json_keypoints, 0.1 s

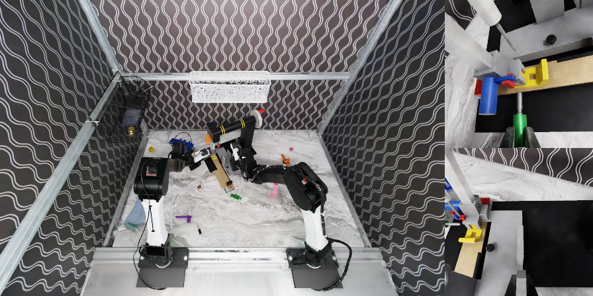R 473 7 77, 77 38 -51, 43 -90 -1, 6. L 491 180 40, 55 -61 -57, -84 -39 -38, 11. Camera -125 62 900, 63 0 -78, 0 -100 0
{"right": {"points": [380.2, -38.9, 137.6, 467.4, 18.2, 76.8, 478.6, -5.1, 76.4]}, "left": {"points": [425.7, 253.3, 108.8, 478.2, 173.5, 34.5, 504.1, 185.5, 46.3]}}

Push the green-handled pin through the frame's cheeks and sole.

{"right": {"points": [379.6, -39.7, 145.2, 469.6, 15.7, 87.5, 478.2, -2.3, 87.1]}, "left": {"points": [430.0, 248.2, 108.3, 486.4, 170.6, 35.5, 503.2, 178.3, 43.1]}}
